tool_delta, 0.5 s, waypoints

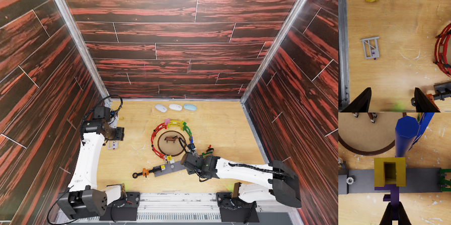R 131 821 279, -12 88 45, 97 1 24, 10. L -279 677 379, 0 93 38, 100 0 -1, 59. Camera 911, 0 78 62, 100 0 0

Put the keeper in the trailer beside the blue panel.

R496503502498498499490 L500500500500500500501
